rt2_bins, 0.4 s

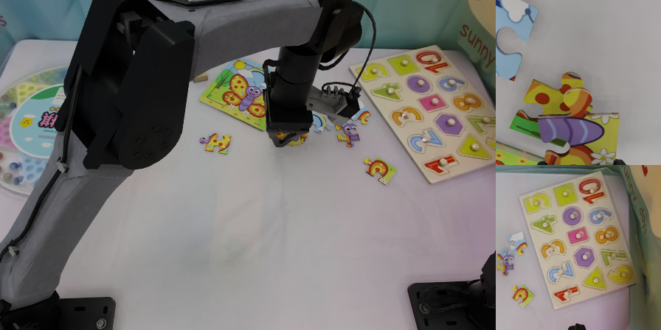R 272 -359 311, 48 -2 -88, -3 -100 0, 0. L 296 -43 35, -3 6 -100, -100 1 3, 39. Camera -61 44 533, 50 -5 -86, -5 -100 3

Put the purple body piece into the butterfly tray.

0 128 128 128 128 128 128 255 153 151 128 130 128 91 156
